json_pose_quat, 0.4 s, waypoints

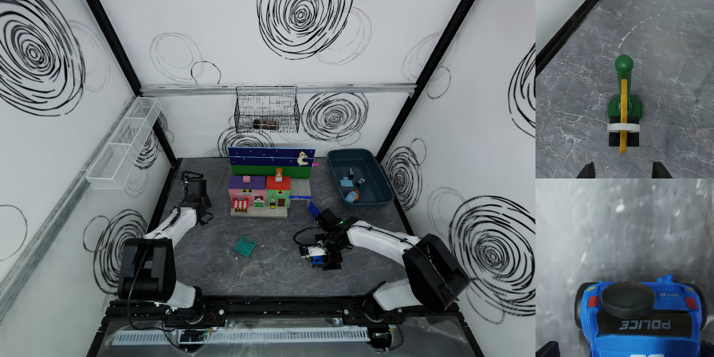R 181 -160 35, -2 18 -98, 100 10 0, 88. L 385 355 125, 62 36 -70, 49 -87 0, 36. Camera -128 55 890, 64 0 -77, -1 -100 0
{"right": {"position": [0.181, -0.160, 0.035], "rotation": [0.067, -0.669, -0.738, -0.058], "gripper": 0.088}, "left": {"position": [0.385, 0.355, 0.125], "rotation": [0.101, -0.891, -0.234, -0.375], "gripper": 0.036}}

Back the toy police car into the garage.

{"right": {"position": [0.185, -0.157, 0.032], "rotation": [0.064, -0.670, -0.737, -0.064], "gripper": 0.089}, "left": {"position": [0.385, 0.355, 0.124], "gripper": 0.037}}
